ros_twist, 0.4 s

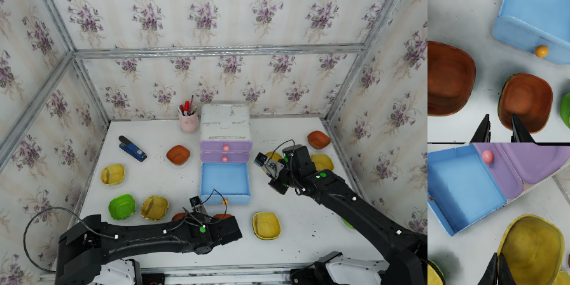R 310 -161 163, 58 30 -75, 74 -58 34, 4. L 148 61 90, 49 -6 -87, 28 -94 22, 26. Camera -129 51 877, 64 -2 -77, -3 -100 0

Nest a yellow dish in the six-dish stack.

right_twist: {linear: {x: -0.106, y: 0.084, z: 0.002}, angular: {x: -0.01, y: -0.02, z: 0.37}}
right_gripper: {position: 0.000}
left_twist: {linear: {x: 0.023, y: 0.111, z: 0.042}, angular: {x: -0.23, y: 0.09, z: 0.51}}
left_gripper: {position: 0.031}
